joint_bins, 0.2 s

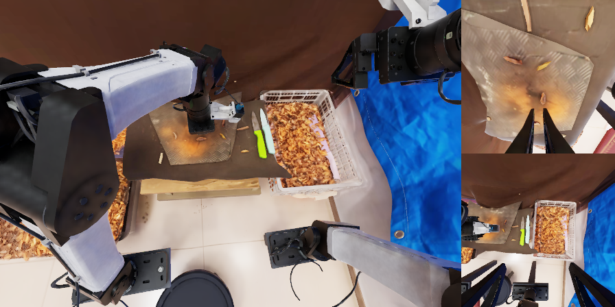R joints -12 76 99 -84 -7 -12, 274 -269 331, 49 2 -87, 3 -100 -1, 95. L joints -32 118 91 -57 0 57, 354 13 66, 9 -5 -99, -100 -2 -9, 15. Camera 60 8 549, 39 -12 -91, -14 -99 7

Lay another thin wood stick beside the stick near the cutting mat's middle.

128 128 128 128 128 128 255 105 138 143 121 128 106 75
